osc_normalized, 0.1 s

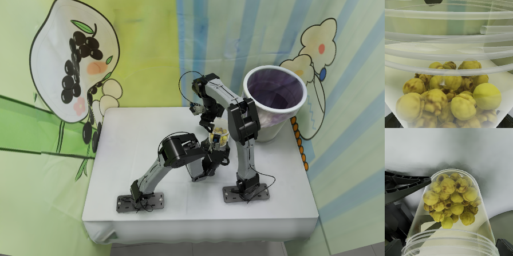R 304 -126 122, -15 -21 -97, 83 -56 -1, 91. L 260 -140 31, 91 -36 -21, -36 -93 3, 92. Camera -336 36 1052, 56 -5 -83, -9 -100 0

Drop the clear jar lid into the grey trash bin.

[0.002, -0.001, -0.005, -0.009, -0.002, 0.004, -0.65, -0.002, 0.000, 0.000, 0.000, 0.000, 0.000, -0.64]
